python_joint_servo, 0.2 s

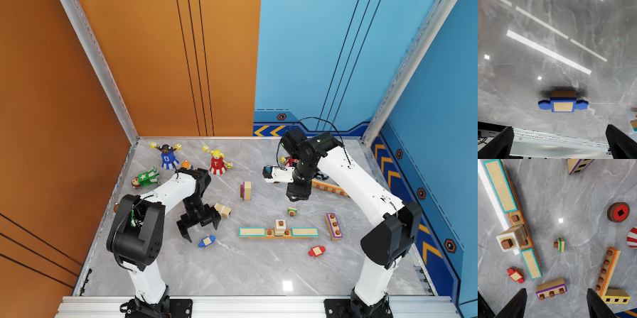R joints 30 106 109 -85 0 -47, 317 -120 197, 11 6 -99, 97 -23 10, 62. L joints -18 103 69 -71 14 -46, 230 188 58, -31 -15 -94, 49 -87 -2, 92. Camera -122 63 883, 64 0 -77, 0 -100 0
right.servo_j([0.527, 1.850, 1.903, -1.485, 0.001, -0.821])
right.gripper.move(0.062)
left.servo_j([-0.318, 1.790, 1.211, -1.247, 0.244, -0.801])
left.gripper.move(0.092)

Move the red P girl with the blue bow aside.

left.servo_j([-0.296, 1.812, 1.237, -1.260, 0.283, -0.785])
left.gripper.move(0.093)
